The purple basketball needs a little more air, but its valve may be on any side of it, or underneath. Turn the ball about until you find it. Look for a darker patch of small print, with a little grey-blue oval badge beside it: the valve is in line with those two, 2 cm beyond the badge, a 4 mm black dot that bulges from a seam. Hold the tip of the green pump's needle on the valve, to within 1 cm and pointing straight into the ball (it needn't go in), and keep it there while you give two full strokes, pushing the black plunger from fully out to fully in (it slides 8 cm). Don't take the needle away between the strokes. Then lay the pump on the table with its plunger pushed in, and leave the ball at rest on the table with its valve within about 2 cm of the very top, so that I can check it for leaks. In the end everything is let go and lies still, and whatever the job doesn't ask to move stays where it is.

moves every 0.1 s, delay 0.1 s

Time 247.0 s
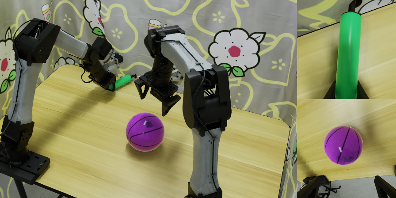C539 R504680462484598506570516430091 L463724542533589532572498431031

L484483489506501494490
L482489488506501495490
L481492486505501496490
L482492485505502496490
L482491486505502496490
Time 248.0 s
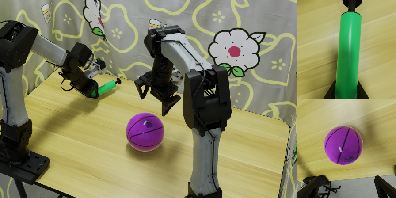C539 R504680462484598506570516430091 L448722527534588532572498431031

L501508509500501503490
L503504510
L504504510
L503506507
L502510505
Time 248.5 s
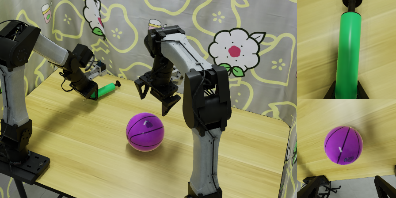C539 R504680462484598506570516430091 L447724528531590531573498431031

L502510505
L503506505
L504502505502501499490
L504502505
L504502505
L504502505
L503502505
L503502506
L503502506
L503502505
L504502505
L504502505
L503502505
L503502506
L503502506
L504502505
L504502505502501499532
L503502505502501499532
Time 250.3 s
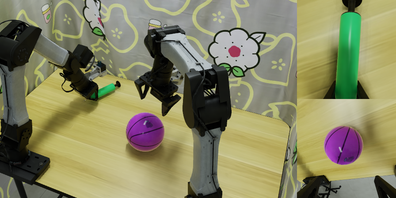C539 R504680462484598506570516430091 L447725528531590531573499431034

L503502506502501499528
L503502505
L504502505
L504502505
L503502505
L503502505
L503502505
L504502505
L504502505
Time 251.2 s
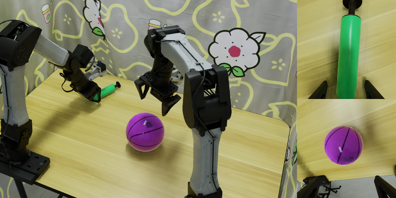C539 R504680462484598506570516430091 L447725528531590531573499431062

L503502504
L503503503
L503503503
L503503503
L502503503
L502503503
L502503503
L502503503
L502503502
L503503502
L502503501
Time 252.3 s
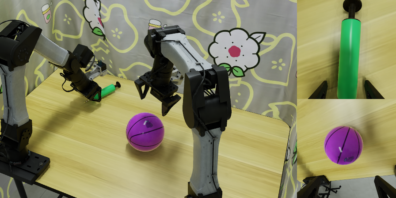C539 R504680462484598506570516430091 L448725529532589532572499431062

L502502501
L501502501
L501502501
L501502501
L502502500
L502502500
L501502500
L501502501
L501502501
L501502500
L502501501499500500500
L504500504497500501500
L506497507495501504500
L509494511493501506500
L509491510490501509500
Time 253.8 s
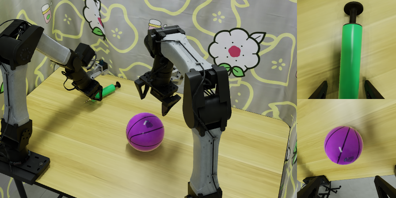C539 R504680462484598506570516430091 L449724531531590531572499431062

L507492505487502512500
L504493500485502514500
L500493494484503516500
L496493490483503517500
L494493486483503517500
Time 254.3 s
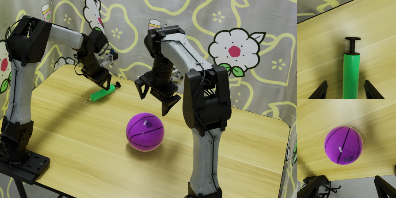C539 R504680462484598506570516430091 L456717539523595521570499429062

L492494484484502516500
L490496482486502514500
L489499482488501512500
L489502485491501509500
L490504488493500507500
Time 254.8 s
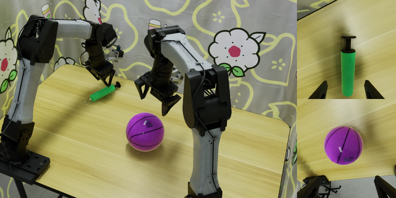C539 R504680462484598506570516430091 L457713538511599509568499427062

L492504491495500505500
L494504493496500504500
L496503495497500503500
L496503496498500503500
L496503496498500503500
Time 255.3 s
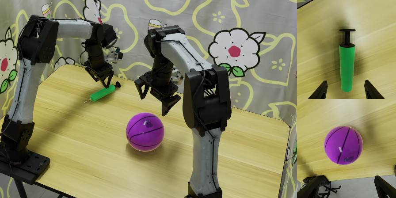C539 R504680462484598506570516430091 L455713536509599506568499427062

L496503496498500503500
L496503496498500503500
L497503496498500503500
L497503496498500503500
L498502497
L498501498
L499501499
hold
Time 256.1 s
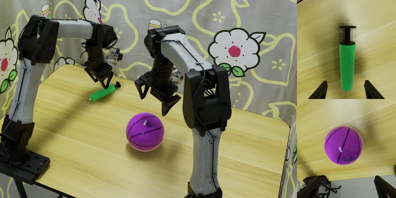C539 R504680462484598506570516430091 L455714535507600505568499427062

hold
L501511498498501501495
L502521497497502501495
L502520498
L502522498499501500495
L502522498499501500495
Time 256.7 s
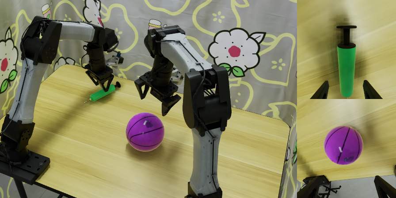C539 R504680462484598506570516430091 L455718535506600503567499426056

L502522498
L502519499
L501517499
L501515499
L501514498
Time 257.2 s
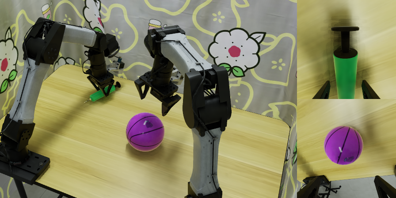C539 R504680462484598506570516430091 L455724535505600503567499426053

L500514497
L500511497499501500493
L500508497499500500493
L499507497
L499506497
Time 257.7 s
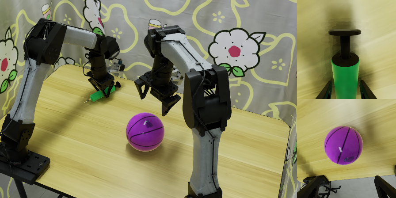C539 R504680462484598506570516430091 L456726536506600504567499426046

L499506496
L499506496
L499506496499500500460
L499506496499500500460
L498506496499500501471
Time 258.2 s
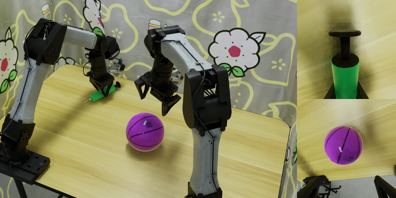C539 R504680462484598506570516430091 L456726536506600504567499426030

L498506496499500501471
L499506496499500500471
L499502497
L498499499500499500490
L498499499
L498499498
L498499498
L498500498
L498499498
L498499498
L498500498
L498500498
L498500498
L498499498
L498500498
L498500498
L498500498
R501497498502498503500 L500485499500500499490
R502493497504495505500 L501470499500500498490
R502492496505494506500 L501463499
R503489494507492508500 L508453495505500493490
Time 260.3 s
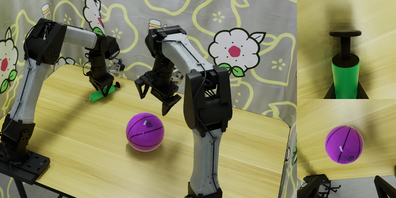C539 R504679461481598507571518432091 L455725535505600503567499426030

R502489493508490508500 L514446488508501488490
R502489492509489509500 L517443481509502484490
R500492495507491507500 L516457486507501486490
R499492496507490507494 L517462488507501485490
R499492497508489507494 L518463488507501485490
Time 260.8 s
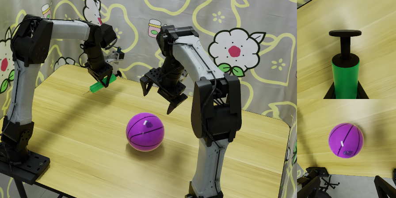C539 R506674458472595514574530440089 L459709530516598510564497424030

R501491495510488508500 L519457484508502483490
R500492496508491506500 L518459489507502485490
R499490496510490506500 L520456489508503483490
R499489497511489507500 L519458486507503482490
R500490495512488507500 L518460482507503482490
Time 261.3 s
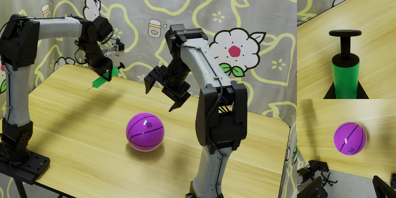C539 R507670456465591520577540451085 L462699525530594516561494421030

R501487495514488507500 L521454479507505480490
R500486495516486507500 L524451479508506478490
R499487497515487506500 L522456483507505480490
R499487497516487505494 L523457480507506479490
R499486497518486505494 L523456478507507478490
